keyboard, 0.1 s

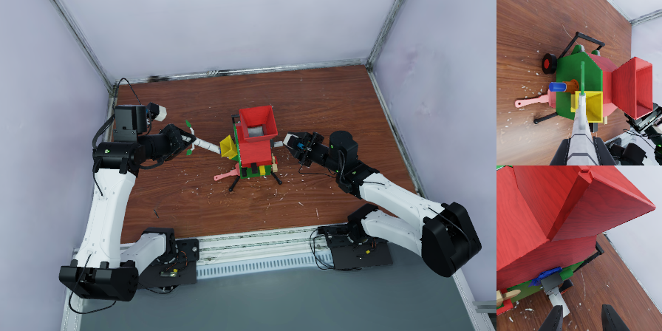R 114 753 480, -72 27 63, 43 -54 72, 29. L -177 660 422, 55 64 54, 71 -69 11, 16. Camera 936, -2 89 46, 100 2 0

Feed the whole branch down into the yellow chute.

R> x1 L> d2 f2 x16
